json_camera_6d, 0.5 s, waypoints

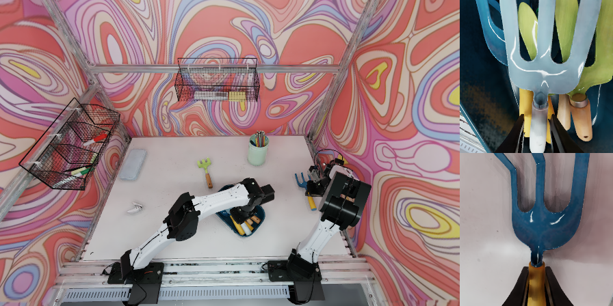R 389 199 958, -19 49 85, 98 12 15, 19. L 44 288 856, -15 62 77, 83 -35 44, 32. Camera 899, 0 -64 -77
{"right": {"position": [0.389, 0.199, 0.958], "rotation": [0.026, -0.865, 0.502, 0.981, 0.118, 0.152], "gripper": 0.019}, "left": {"position": [0.044, 0.288, 0.856], "rotation": [-0.545, -0.699, 0.463, 0.825, -0.348, 0.444], "gripper": 0.032}}

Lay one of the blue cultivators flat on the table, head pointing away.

{"right": {"position": [0.385, 0.212, 0.961], "rotation": [0.028, -0.850, 0.526, 0.979, 0.130, 0.157], "gripper": 0.037}, "left": {"position": [0.042, 0.288, 0.863], "rotation": [-0.540, -0.713, 0.447, 0.827, -0.352, 0.437], "gripper": 0.030}}
